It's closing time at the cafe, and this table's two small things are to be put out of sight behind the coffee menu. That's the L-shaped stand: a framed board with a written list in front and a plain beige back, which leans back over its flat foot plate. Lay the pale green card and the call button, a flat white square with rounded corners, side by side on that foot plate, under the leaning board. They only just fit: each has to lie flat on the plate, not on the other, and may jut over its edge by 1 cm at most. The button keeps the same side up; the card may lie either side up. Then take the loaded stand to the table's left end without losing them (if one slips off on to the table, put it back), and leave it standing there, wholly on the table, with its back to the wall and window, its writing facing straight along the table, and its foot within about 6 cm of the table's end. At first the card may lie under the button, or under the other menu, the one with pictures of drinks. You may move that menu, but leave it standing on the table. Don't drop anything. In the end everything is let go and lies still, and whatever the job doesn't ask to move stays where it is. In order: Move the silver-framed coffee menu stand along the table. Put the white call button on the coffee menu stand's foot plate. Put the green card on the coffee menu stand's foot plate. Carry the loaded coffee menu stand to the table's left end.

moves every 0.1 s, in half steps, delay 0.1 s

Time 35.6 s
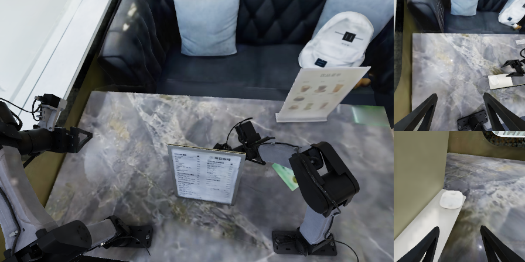C563 R502699313412543481478497597072 L408638320529580553595482475083

R568456492486526512500 L602468500528530478500
R567458495488528511500 L604468499527528476500
R565464499491528508500 L599468499526526475500
R564468502495530506504 L599468499525526473492
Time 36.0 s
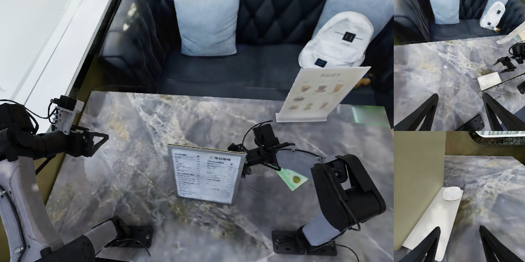C563 R514695313410543493493501600071 L423636319544571555588477459081

R567472498496532505500 L599468499524526471492
R564476494497530507500 L595468500522524472500
R569480494499532506500 L595466500524526471495
R571484494499532506500 L595464500526526470495
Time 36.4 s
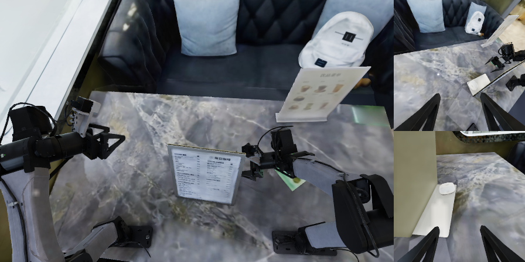C563 R525693313411545509511503599074 L437635318558561553579472446072

R565486492498530504500 L585466500522524472500
R570488488498530504519 L588464500523526470500
R575492482496534505519 L590462501524528469500
R565498477493528505510 L578464500522524472500
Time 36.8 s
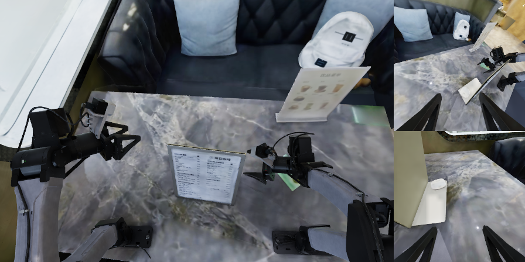C563 R537691313416547527530500595087 L450634317571550549568467434069

R564502473492528506500 L575462499522526472492
R567506471490530507500 L575458499523528470492
R562508470490528507500 L568464497522528472495
R560510468492526506500 L566466493521530471495
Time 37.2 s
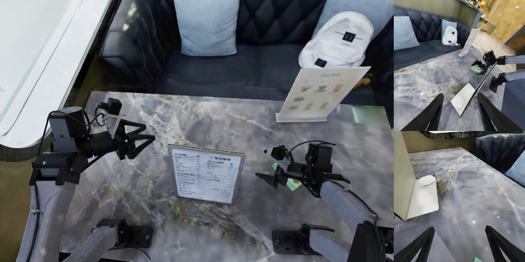C563 R550692313424549543549500587092 L461633317582539542555464425062

R563512468495526506500 L565462492523532470495
R556514468495524506500 L558464489521530474500
R554516465497524507500 L557466487521534474495
R555518464499526506500 L557470487521536474500
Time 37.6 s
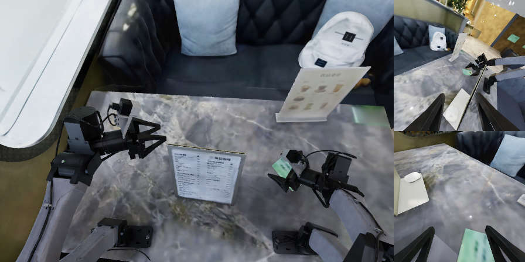C563 R563694311434551555564500577092 L470632316591526532540462416056

R546516468500524507500 L548480489516534477500
R539518468502520506500 L544486486512534479500
R529516472502518506500 L537484487514532481500
R529516472502518506500 L535486483512532482500
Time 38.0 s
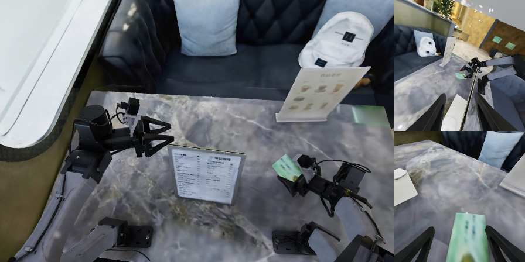C563 R574697308445553565576499565092 L476631315597516519524463410053

R520512476503514508500 L529488482511528485500
R512510479505510507500 L526490482510530486492
R505510479503508508500 L524492478511530488492
R502508482504506509500 L522496480508528490500
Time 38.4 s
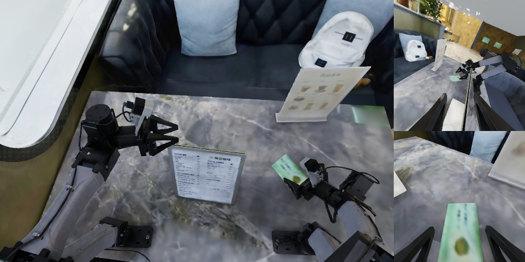C563 R580700306453554570582498557092 L480631314599508507510464407048

R501506484504506509500 L520500479506526491500
R497504485506504508500 L518498480507524493500
R489504488504500509500 L518500480507524493500
R485500489504498509500 L518502480506524491500
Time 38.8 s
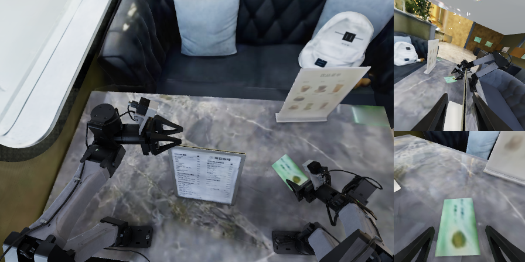C563 R583701304457555572585497553092 L483631312600504497498466406046

R484498491505498511500 L514504481505522494500
R484498491505498511500 L510502486504516495500
R484498491505498511500 L505494487505510497500
R484496491505498511500 L505496489503506498500
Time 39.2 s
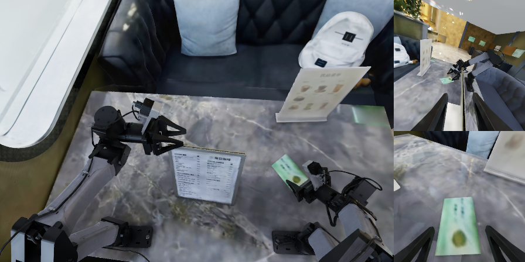C563 R583702304458555572585497552092 L484631311599502488490467406046

R485494496505496511500 L506502491
R487490499507496510500 L505504494
R488490501506496508500 L505504497
R493494500503498505500 L503504501
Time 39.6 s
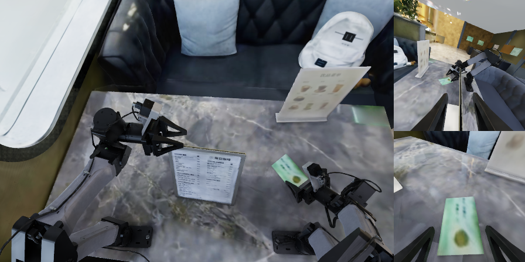C563 R582702303456553573585498553092 L485631310599501486487469406046

R494496499 L501504502
R496500498
hold
hold
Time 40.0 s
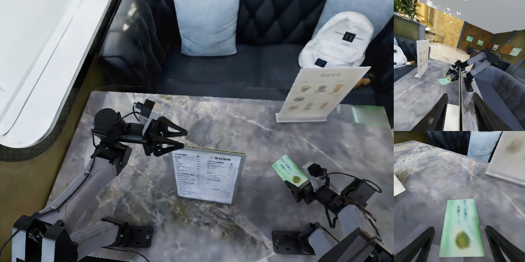C563 R581701303454551573584499554092 L485631310599501486487468406046

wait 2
R504508499497502502500
R509516499495504503500
R511524495494504502500
R514526493492502496500
R515526490492500491500
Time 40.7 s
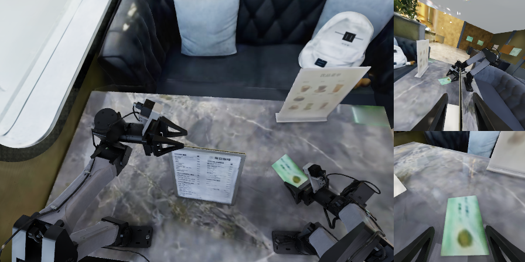C563 R581703302454552572585504552092 L485631310599501486487468406046

R518528490490500485500
R518524490491500487500
R518526490488500486500
R516528489486500487500
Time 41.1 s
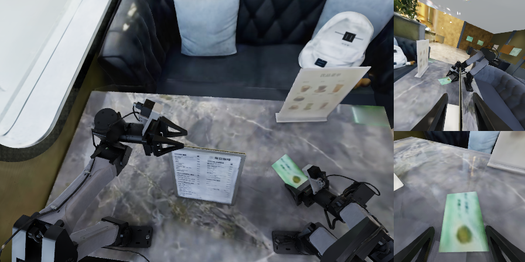C563 R582705301455554571585502553092 L485631310599501486487468406046

R515528487485500489500
R515522490486500490500
R515522490486502490500
R516524489484502491500
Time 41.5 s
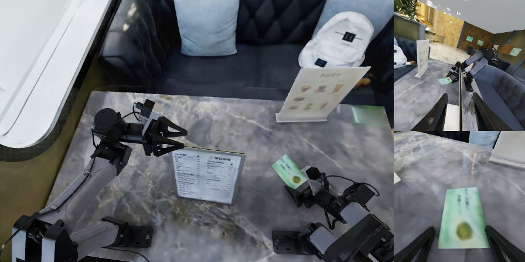C563 R583707300456557569585501553092 L485631310599501486487468406046

R518528487483502490500
R518528487482502491500
R518526487483504493500
R518526487481506494500
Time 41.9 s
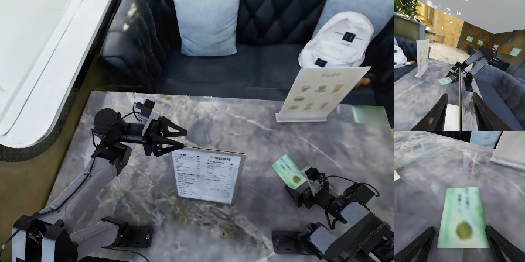C563 R583708300455557569584499555092 L485631310599501486487468406046

R515526487481506494500
R515526487481506494500
R515524487481506494500
R515524487481506494500
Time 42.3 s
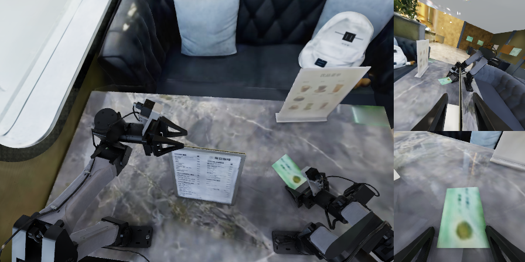C563 R583708300455557569584499555092 L485631310599501486487468406046

R514524488482506495500
R513524486482506495484
R511522488482506495484
R507522485482504495490
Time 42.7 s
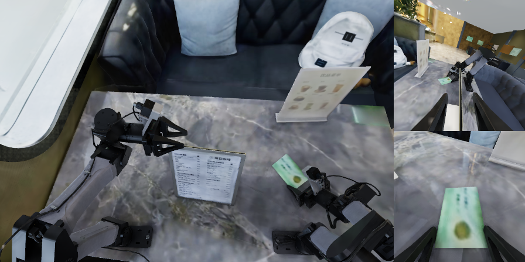C563 R584708300456558569584499554081 L485631310599501486487468406046

R504522485483504497500
R504522485483504497500
R504522485483504497500
R504522485483504497500
R504522485483504497500
R504522485483504497500
R504522485483504497500
R504522485483504497500
R504522485485504496500
R504522485483504497500
R504522485483504497500
R504522485483504497500
R504522485483504497500
R504522485483504497500
R504522485485504496500
R504522485483504497500
R500508490487504499500
R498492497491504501500
R494476502496504505516
R493462507502504506516
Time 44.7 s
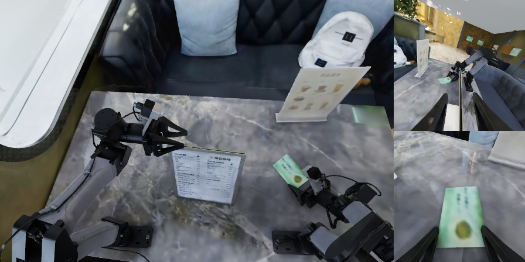C563 R584708300457559568585500553079 L485631310599501486487468406046

R488460518512502511510
R486456529522500511500
R489460530524496510500
R491462528526494506500
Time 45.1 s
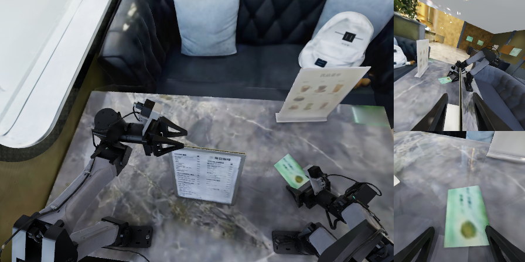C563 R583707299457560568587506549092 L485631310599501486487468406046

R494464526527494501500
R494464526526494499500
R494466523526492499500
R493466522526492499500
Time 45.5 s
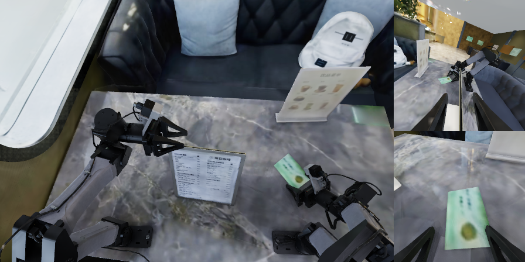C563 R583706300457559568587508548092 L485631310599501486487468406046

R494472519523492498500
R494476516519494499500
R495484511513496501500
R496490505507498500500
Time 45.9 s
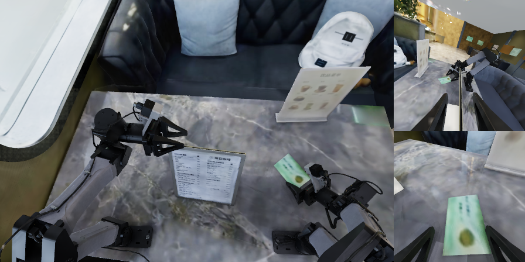C563 R583703302455553572586503551092 L485631310599501486487468406046

hold
hold
hold
R501504497
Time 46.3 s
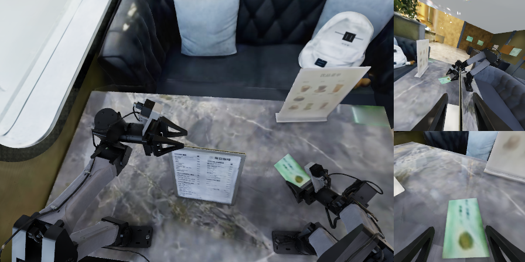C563 R582701303455551573585501552092 L485631310599501486487468406046

R501504497
R501504497
R501504497
R501504497
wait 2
R506504498497500502500
R512504499
R517502503497498502500
R521496505
R518490509
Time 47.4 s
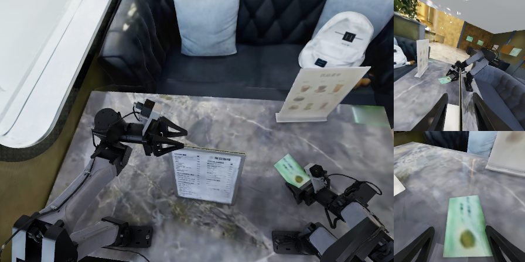C563 R583704302454552572585504552092 L485631310599501486487468406046

R513488508
R509488506
R509488506
R509488506
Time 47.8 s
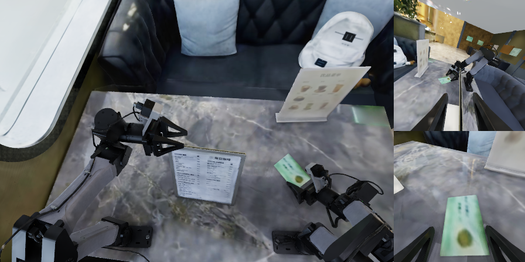C563 R583703303454552572585503552092 L485631310599501486487468406046

R508490504
R501496502
hold
hold
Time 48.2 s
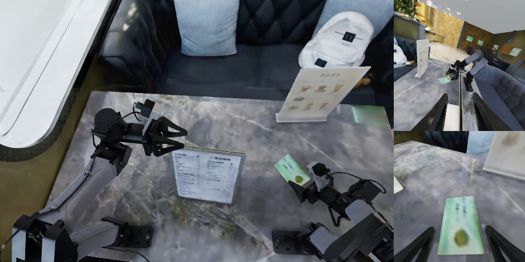C563 R585702303454552572585502553092 L485631310599501486487468406046

hold
R503508498497500502500
R509516496494502499500
R513522491491502497500
R514526488489500491500
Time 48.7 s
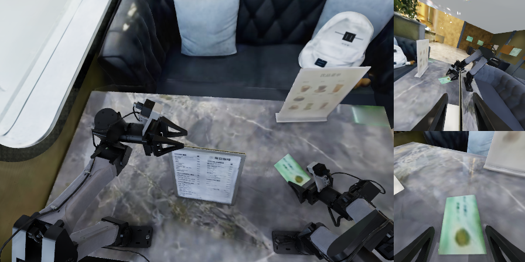C563 R585703303453552571585505552092 L485631310599501486487468406046

R512522489490500490500
R513526486486500487500
R513526486486500487500
R513528484484500487500
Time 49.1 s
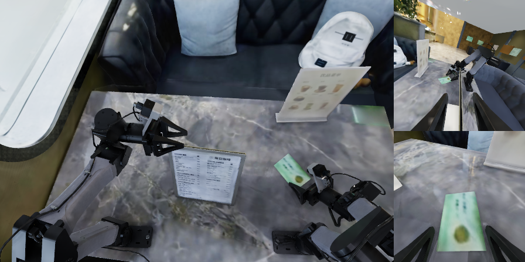C563 R586705302454554570585505553092 L485631310599501486487468406046

R513526486488500489500
R513526486488500489500
R513526486485500489500
R513528484485500489500
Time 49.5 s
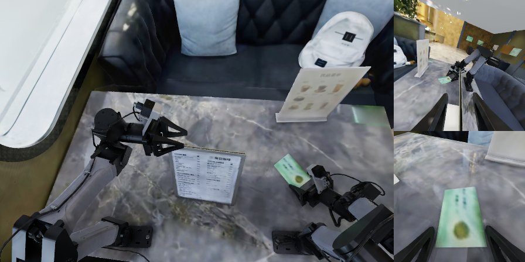C563 R586707301455558568585505553092 L485631310599501486487468406046

R513524486488500489500
R510522486487502492500
R507522485485502493500
R507522485485502493500
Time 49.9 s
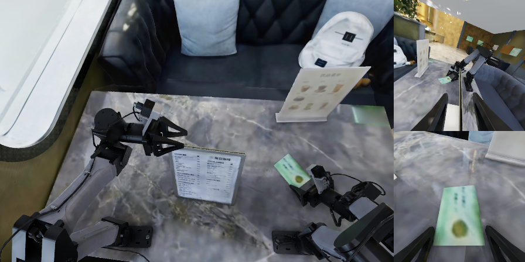C563 R587708301455559567584503554092 L485631310599501486487468406046

R507522485485502493500
R507522485485502493500
R507520485487502495500
R505520487487504495500
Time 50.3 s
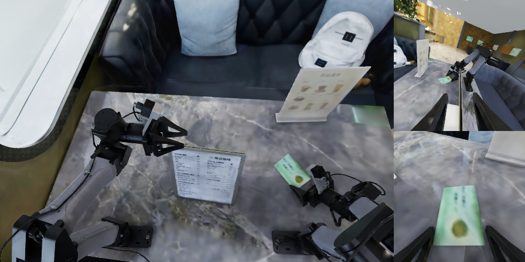C563 R587708301455559567584502554092 L485631310599501486487468406046

R504518488488504496500
R504518488488504496484
R504518488488504496484
R499516488487502499490
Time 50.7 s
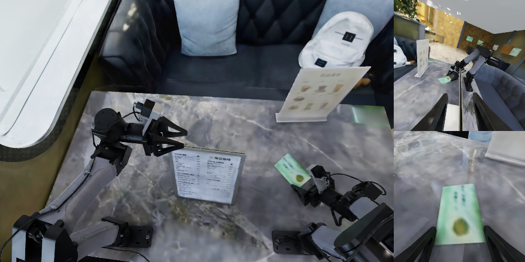C563 R588708301456560567584501554084 L485631310599501486487468406046

R498516487488502501492
R498516487488502501492
R498516487488502501492
R498516487488502501490
R498516487488502501490
R496516488488502501490
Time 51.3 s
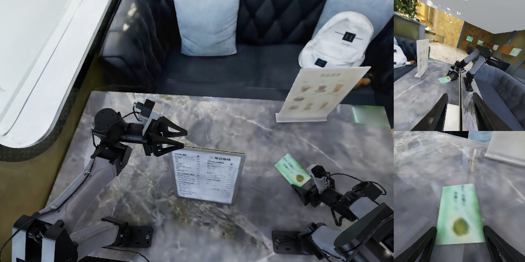C563 R588708301457560567584501554084 L485631310599501486487468406046

R496516488488502501490
R498516487488502501490
R498516487488502501490
R498516487488502501490
R498516487490502500490
R498516487488502501490
R496516488488502501490
R496516488488502501490
R498516487490502500490
R498516487488502501490
R494504495494502502490
R490490502502502503490
R485474510510504508490
R479460519518502509490
R452444521524490510490
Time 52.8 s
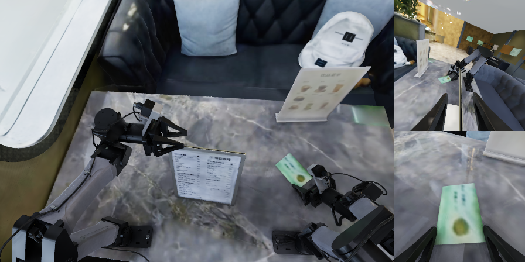C563 R589708300459562567586501551084 L485631310599501486487468406046

R427430528528478509490
R410426521527468508490
R399432509523464508490
R394442498518462512490
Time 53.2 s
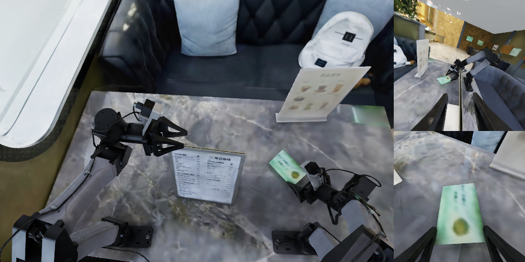C563 R581702303454560566581496559084 L485631310599501486487468406046

R393452489515460511490
R391460483512460511490
R403466482511462509490
R403472482511458509490
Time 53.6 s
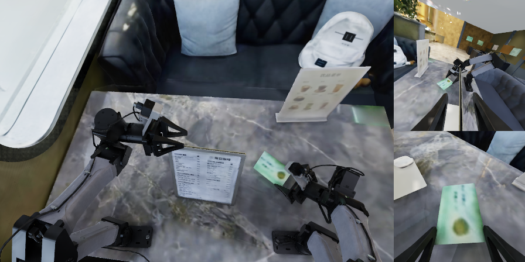C563 R566698301443560557567494574084 L485631310599501486487468406046

R402476485510454508490
R422478493511464509490
R427480500510460510490
R428480508512458511490
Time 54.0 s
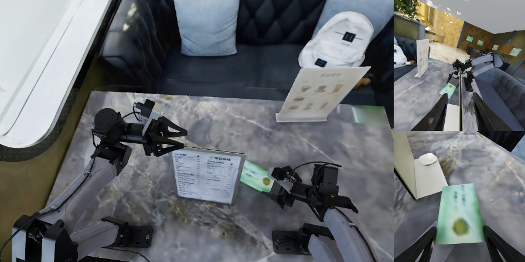C563 R554699296434563541551497586084 L485631310599501486487468406046

R435476516516462513490
R439464525524464513490
R444456532530468516490
R440458529527466518490
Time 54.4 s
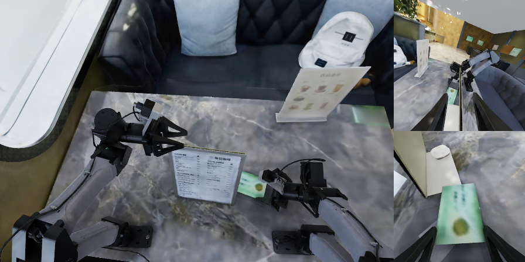C563 R547704293430567525538506592084 L485631310599501486487468406046

R445462526524468517490
R453458527525474519490
R456454528528476519490
R457456525526478521490
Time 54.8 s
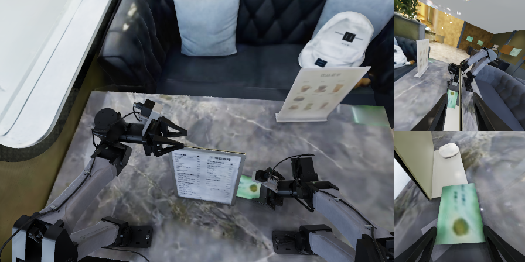C563 R543705293428568517530508595084 L485631310599501486487468406046

R454458522525476519490
R455462519524476520490
R455462516522478521490
R458464517521480520490
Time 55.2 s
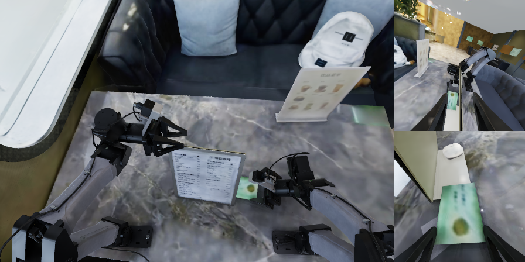C563 R540705293428568513525507597084 L485631310599501486487468406046

R463462516519482521490
R466460518519484521490
R469460519519486521490
R471460518520486522490
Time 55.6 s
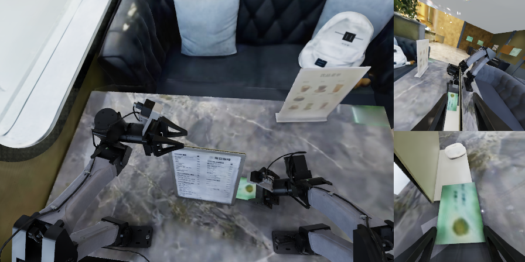C563 R539706292427568511522507597084 L485631310599501486487468406046

R471458518520486522490
R470460516520486522490
R470460516519488521490
R473462514516488520490
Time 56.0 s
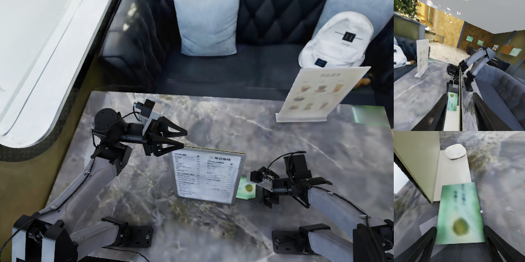C563 R538705293427567512521505598084 L485631310599501486487468406046

R477468509510492518490
R484474501506494515490
R488484496502496510490
R494490495500498507490
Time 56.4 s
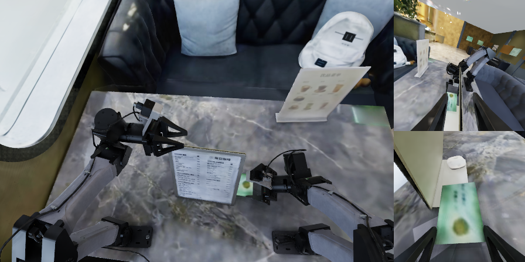C563 R536702295422561513517500599084 L485631310599501486487468406046

R497496495
R499498496
hold
R502502496
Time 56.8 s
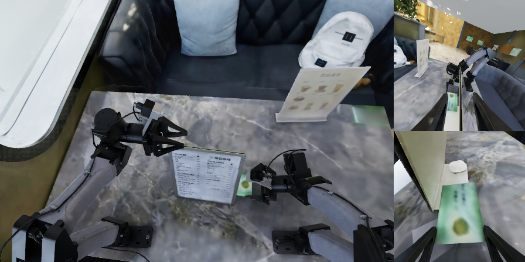C563 R535700295420559513516500599084 L485631310599501486487468406046

R502506496
R502506496
R502506496
R502506496
R502506496
R502506496
R495518486
R489528481494502499490
